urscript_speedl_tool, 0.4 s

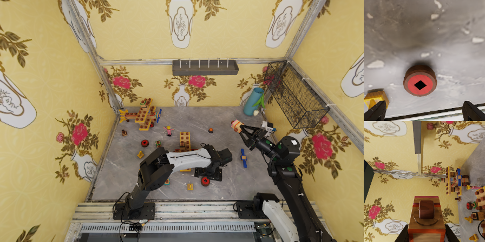R 265 553 414, -66 -2 75, 4 100 7, 30. L 124 811 293, 4 100 1, 98 -4 -19, 83. Camera 882, -1 76 65, 100 2 0

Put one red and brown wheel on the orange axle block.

speedl(in_tool([0.000, 0.000, 0.000, 0.00, 0.00, 0.00]), a=5) # right
rq_move(255) # right
speedl(in_tool([0.000, 0.000, 0.001, -0.01, -0.01, 0.02]), a=5) # left
rq_move(15) # left
